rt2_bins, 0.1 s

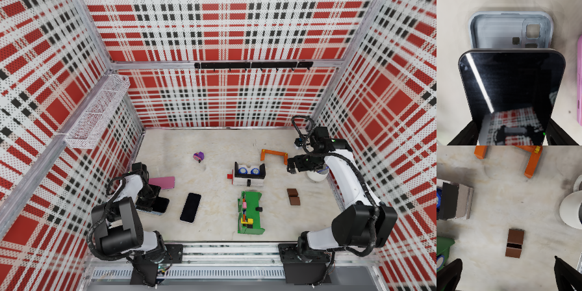R 306 -314 197, 27 4 -96, 15 -99 0, 96. L 206 369 48, 1 0 -100, 98 -21 1, 71. Camera -122 51 885, 63 0 -77, 0 -100 0

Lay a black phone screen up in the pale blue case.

0 128 128 128 128 128 128 1 130 133 125 128 126 127 101
